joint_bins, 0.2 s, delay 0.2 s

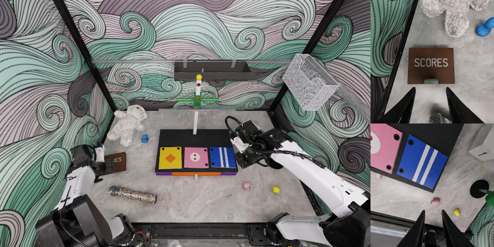R joints 26 81 72 -70 6 2, 254 -195 170, 22 -1 -98, 39 -92 9, 34. L joints 34 75 42 -29 11 17, 270 445 85, 50 11 -86, 23 -97 1, 57. Camera -55 59 792, 65 0 -76, 0 -100 0

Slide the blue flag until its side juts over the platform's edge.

146 142 125 145 132 124 0 128 129 129 129 128 126 151
